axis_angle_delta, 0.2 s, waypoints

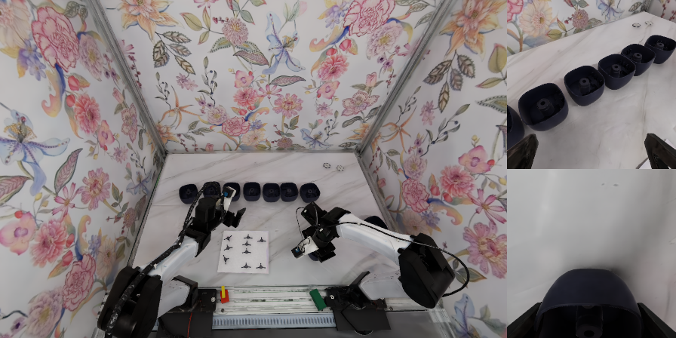R 167 -175 52, -2 3 -100, 91 41 0, 84. L 317 147 148, 74 -51 -44, -57 -82 0, 96. Camera -126 75 910, 64 -1 -77, -2 -100 0

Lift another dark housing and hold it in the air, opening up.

right position: -0.1 0.0 0.0; rotation: -0.85 0.35 0.40 0.3; gripper: 7.6
left position: -0.1 0.0 0.1; rotation: 0.38 -0.59 -0.71 0.7; gripper: 9.7
